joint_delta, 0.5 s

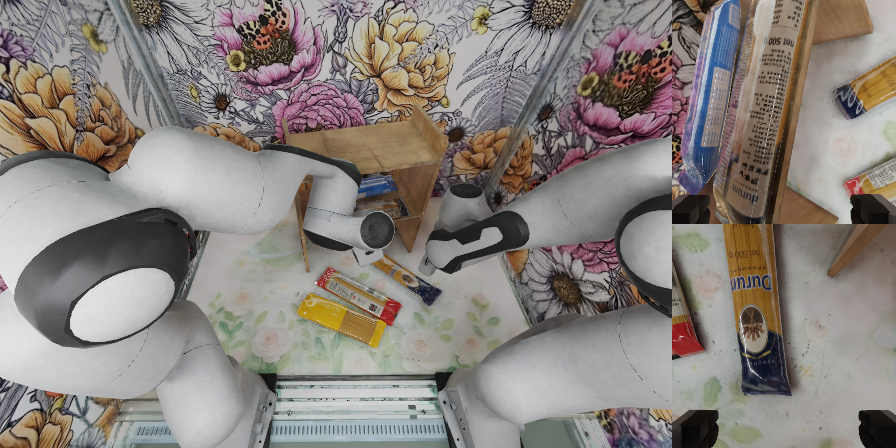R joints 24 -12 -18 -165 -14 150 21, 335 -260 155, -4 -6 -100, 68 -73 2, 78. L joints -53 -9 11 -148 71 145 11, 381 13 257, 64 12 -76, -69 -35 -64, 76. Camera -131 58 881, 65 -1 -76, -1 -100 0

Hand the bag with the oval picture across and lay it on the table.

R571645538499738688335499 L490316496382221354375501
